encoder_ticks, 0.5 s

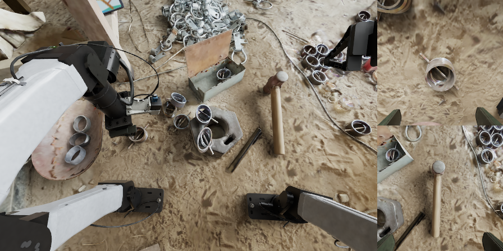R joints -12 77 98 -83 -6 -12, 280 -272 307, 49 1 -87, 2 -100 1, 92. L joints 2 78 60 -71 1 76, 221 235 113, 2 -1 -100, -96 -28 -1, 80. Camera 38 26 542, 38 6 -92, 5 -100 -4
1906,2924,3161,1109,1974,1909,92,2066,2939,2736,1237,2054,2907,80

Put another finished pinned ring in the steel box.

1906,2924,3161,1109,1974,1909,92,2078,2942,2668,1293,2035,2897,80
